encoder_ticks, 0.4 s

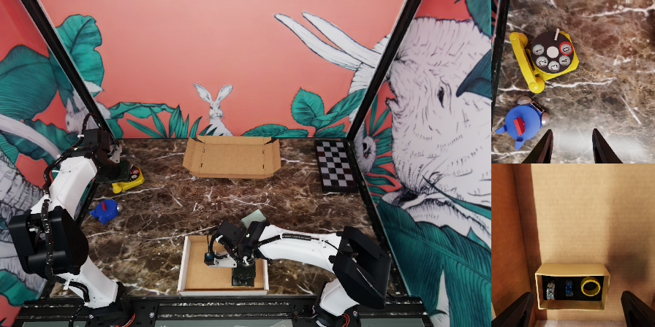R joints 63 87 54 -47 -4 -27, 120 -45 51, 0 17 -98, 100 0 0, 84. L joints 9 97 85 -53 1 -1, 402 366 160, 41 5 -91, 16 -99 2, 41. Camera -126 -58 870, 64 -1 -77, -1 -100 0
2763,3043,2660,1517,2006,1743,84,2155,3154,3020,1445,2059,2042,41

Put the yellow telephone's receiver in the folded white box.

2765,2994,2814,1310,2009,1750,83,2212,3324,3200,1398,2018,1957,42
